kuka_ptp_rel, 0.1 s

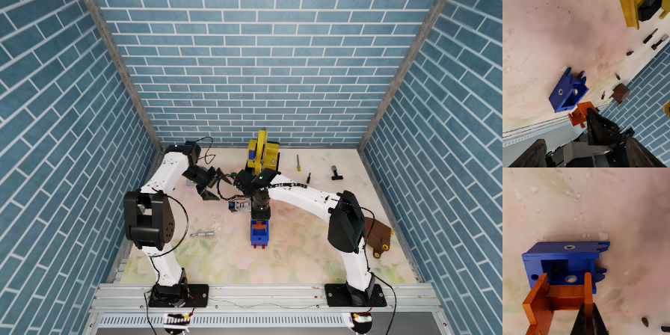R joints 54 119 106 -73 3 -37, 256 25 121, 8 2 -100, 100 1 8, 6. L joints -4 105 91 -76 44 -37, 329 164 186, -6 -69 -72, 56 -62 55, 75. Camera -130 62 874, 64 -1 -77, 0 -100 1

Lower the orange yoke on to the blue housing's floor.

R: PTP_REL {A1 -0.18, A2 0.02, A3 -0.58, A4 0.50, A5 -0.30, A6 -0.04}
R: GRIP(0.0)
